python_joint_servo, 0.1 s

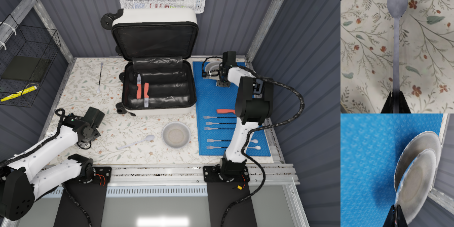R joints -3 113 78 -19 6 -86, 499 -347 74, 59 -13 -80, 79 -12 60, 4. L joints -20 54 26 -54 -29 -61, 157 336 52, 28 43 -86, 70 -70 -12, 9. Camera -179 -47 827, 52 -1 -86, -1 -100 1
right.servo_j([-0.045, 1.973, 1.358, -0.324, 0.099, -1.493])
right.gripper.move(0.004)
left.servo_j([-0.345, 0.944, 0.449, -0.948, -0.515, -1.061])
left.gripper.move(0.009)

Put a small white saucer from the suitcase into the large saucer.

right.servo_j([-0.078, 2.049, 1.444, -0.248, -0.044, -1.581])
right.gripper.move(0.000)
left.gripper.move(0.000)
